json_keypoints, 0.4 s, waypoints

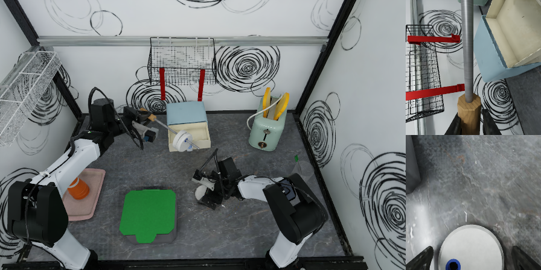R 288 -73 19, 23 61 -76, 94 -34 0, 89. L 476 135 267, 69 -63 -34, -25 24 -94, 22. Camera -132 -48 895, 63 -2 -77, -2 -100 1
{"right": {"points": [260.9, -145.3, 110.8, 237.0, -53.9, 19.0, 339.0, -91.3, 19.5]}, "left": {"points": [392.9, 211.4, 308.3, 470.9, 140.4, 247.3, 481.4, 130.5, 286.7]}}

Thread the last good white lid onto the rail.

{"right": {"points": [258.0, -147.2, 104.9, 234.2, -55.8, 12.8, 336.6, -94.9, 12.8]}, "left": {"points": [392.3, 211.3, 307.2, 473.0, 137.6, 256.6, 478.0, 132.9, 275.4]}}
